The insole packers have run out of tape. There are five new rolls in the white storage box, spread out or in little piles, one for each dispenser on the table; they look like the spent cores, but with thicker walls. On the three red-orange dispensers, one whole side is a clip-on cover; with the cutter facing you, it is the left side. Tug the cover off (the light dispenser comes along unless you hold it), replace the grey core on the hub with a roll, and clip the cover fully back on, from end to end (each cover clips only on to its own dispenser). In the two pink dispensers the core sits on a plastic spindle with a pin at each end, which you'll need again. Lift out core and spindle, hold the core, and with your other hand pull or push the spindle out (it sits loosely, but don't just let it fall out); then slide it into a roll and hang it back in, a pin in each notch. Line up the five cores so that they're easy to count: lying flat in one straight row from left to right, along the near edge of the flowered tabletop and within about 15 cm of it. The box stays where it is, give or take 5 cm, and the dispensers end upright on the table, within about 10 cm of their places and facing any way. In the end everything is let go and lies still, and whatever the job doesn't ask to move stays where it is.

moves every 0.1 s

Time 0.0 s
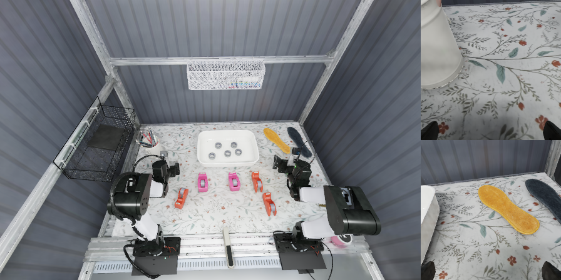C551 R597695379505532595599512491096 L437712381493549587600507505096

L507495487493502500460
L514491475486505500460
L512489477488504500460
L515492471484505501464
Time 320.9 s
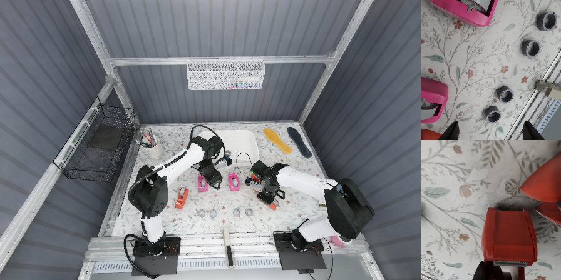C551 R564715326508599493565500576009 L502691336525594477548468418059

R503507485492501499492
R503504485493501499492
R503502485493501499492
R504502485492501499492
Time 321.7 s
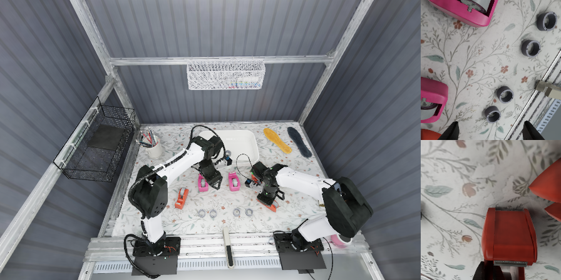C551 R565716324508599490565503576009 L502691336525594477548468418059

R503500491495501499492
R502500495
hold
hold
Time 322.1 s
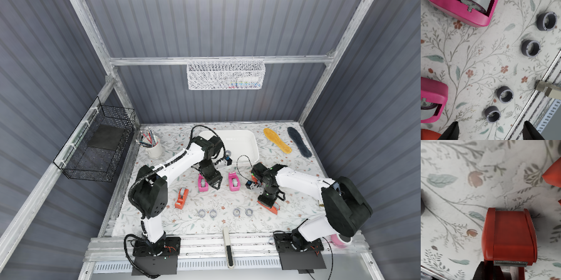C551 R565717322508599486566505575009 L502691336525594477548468418059

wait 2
R500499501501500500514
R500499501501500500514
R500499501501500500512
R499499502
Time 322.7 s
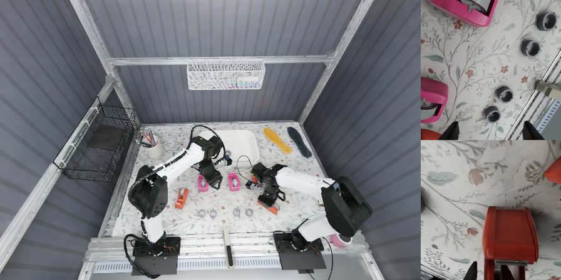C551 R566717322509599485566505575021 L502691336525594477548468418059

R499499502
R499499502
R499493503
R498487504
R497482504
R497479505
R501484505503499500500
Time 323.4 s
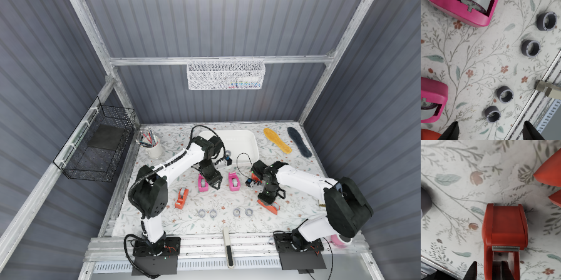C551 R565713323508599486566505575021 L502691336525594477548468418059

R504490505504499499500
R506495506505498498500
R507497508506498498500
R506498507505498498500
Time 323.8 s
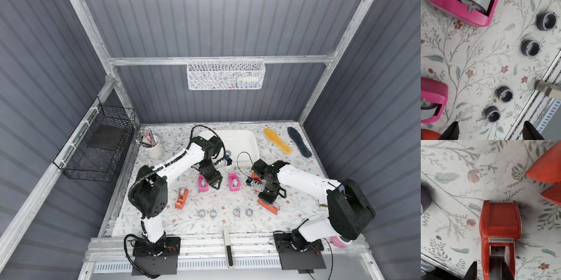C551 R565711324509599488566503575021 L502691336525594477548468418059

R505498506504498499500
R503499504503498499500
R502499504503498499500
R501499504503498499500
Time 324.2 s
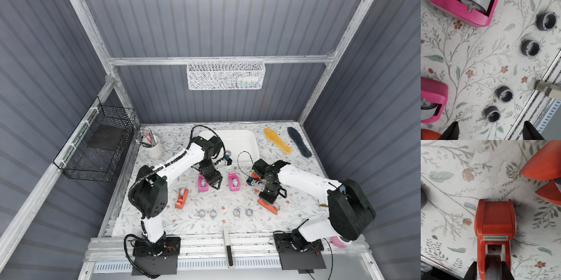C551 R566711324510599489566502575021 L502691336525594477548468418059

R501499504503498500500
R501499503503499500500
R500500503
hold
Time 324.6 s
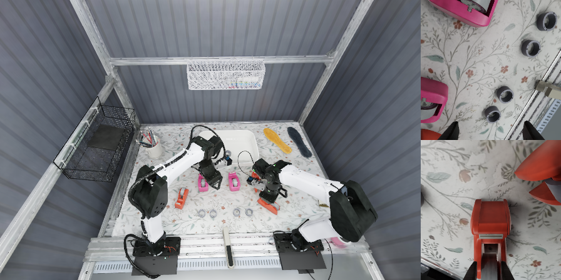C551 R566710325510599492565500576021 L502691336525594477548468418059

hold
hold
hold
hold
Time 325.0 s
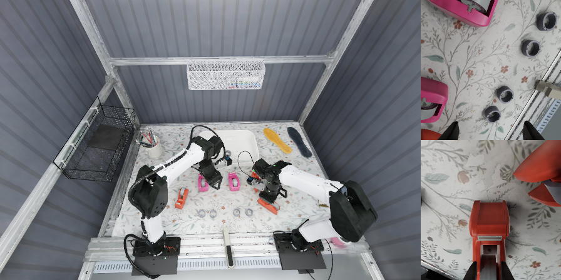C551 R566711325510599492565499576021 L502691336525594477548468418059

hold
R500505499499499500531
R500509498499498500531
R501514498499498500517
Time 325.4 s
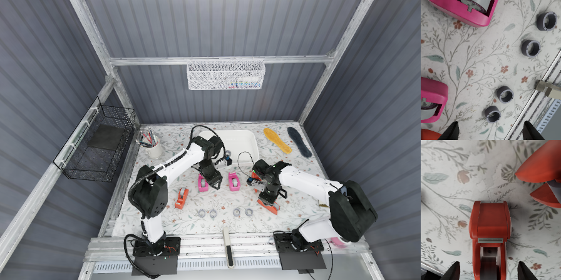C551 R567712325510599492565499576052 L502691336525594477548468418059

R501515499
R500514500
R499510501
R499509501
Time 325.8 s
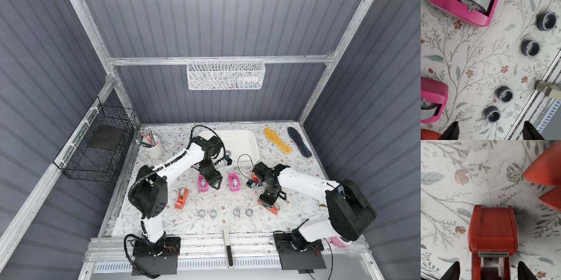C551 R567715324510599492564499577052 L502691336525594477548468418059

R499509501
R500511500
R500512499
R500510500
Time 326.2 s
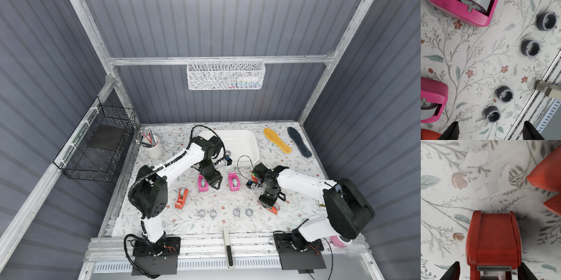C551 R567718324510599492564499577052 L502691336525594477548468418059

R500506500
R500503501
R500502500
R500502500
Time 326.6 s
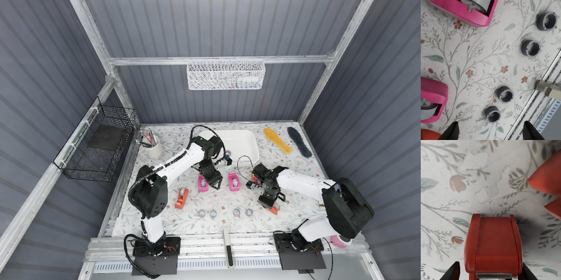C551 R567719324510599493563499577052 L502691336525594477548468418059

R500502499
R500502499
hold
hold
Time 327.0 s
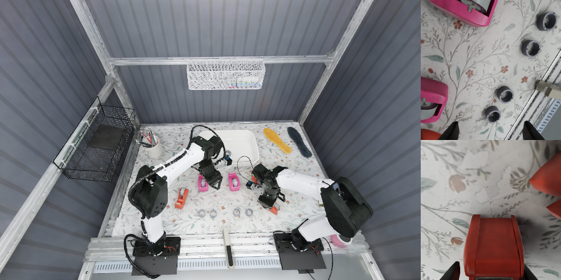C551 R567719324511599492563500577052 L502691336525594477548468418059

hold
R500500500500500500460
R500500500500500500460
R500500500500500500463
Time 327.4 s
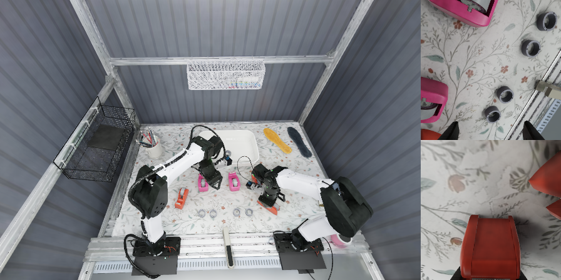C551 R567719324511599492563499577038 L502691336525594477548468418059

R500500500500500500463
R500500500500500500463
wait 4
R500500500500500500514
R500500500500500500513
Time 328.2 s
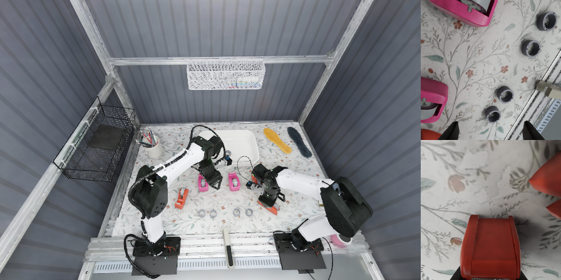C551 R567719324511599492563499577044 L502691336525594477548468418059

R500500500500500500512
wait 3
R500489500
R500478500
R500468500
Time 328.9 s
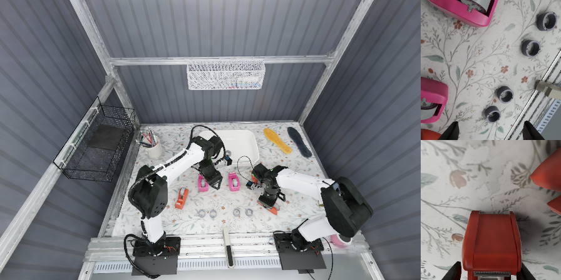C551 R567717324511599491563500577050 L502691336525594477548468418059

R499460502502501501500
R498456506505508502500
R499456509508515502500
R498458513510520503500
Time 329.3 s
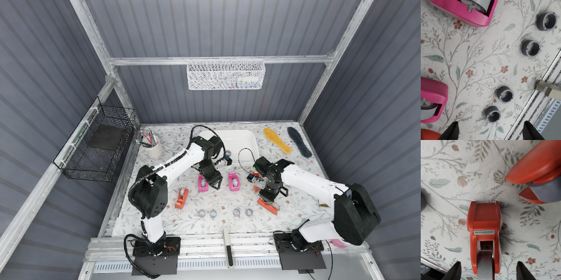C551 R566706328508600497568497573050 L502691336525594477548468418059

R498460517512523503500
R498465521512524503500
R497469526513525504500
R496475531513526505500
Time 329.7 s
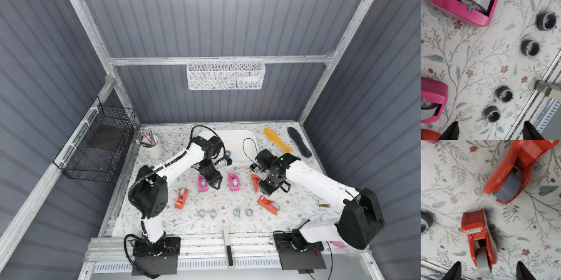C551 R564697334504600506582493556050 L502691336525594477548468418059

R494479536514526506500
R492487539515525507500
R490494541515525507500
R490502540516525508500
